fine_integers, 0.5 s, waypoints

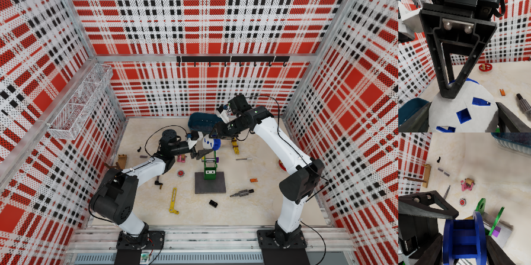R 366 -24 276, 19 63 -75, 35 -76 -55, 47. L 345 10 258, 29 -96 -5, -94 -27 -21, 74. Camera -125 52 895, 64 0 -77, -1 -100 0
36633,-2376,27635,-24368,-3641,-3967,4651,34540,954,25791,13806,-12726,15404,7415

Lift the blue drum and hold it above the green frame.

36637,-2378,27541,-24390,-3635,-3933,3395,34506,1140,25858,13775,-12713,15436,9046
